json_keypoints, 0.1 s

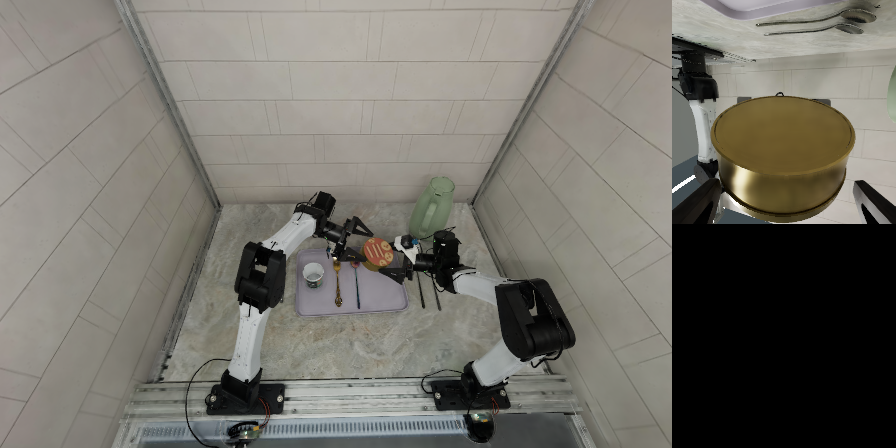R 353 -100 156, 31 92 -25, -95 31 -4, 89. L 375 -36 192, -29 -92 -27, 95 -30 2, 92. Camera -124 73 891, 65 -2 -76, -2 -100 1
{"right": {"points": [315.7, -210.0, 185.6, 404.4, -116.5, 157.9, 300.7, -82.9, 153.8]}, "left": {"points": [409.7, 74.6, 224.4, 428.3, -52.5, 192.9, 322.1, -18.6, 190.5]}}

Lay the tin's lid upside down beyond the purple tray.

{"right": {"points": [315.6, -210.0, 185.5, 402.3, -115.9, 157.6, 302.6, -83.6, 153.7]}, "left": {"points": [406.9, 71.3, 222.9, 425.3, -55.9, 190.6, 318.5, -21.1, 188.2]}}
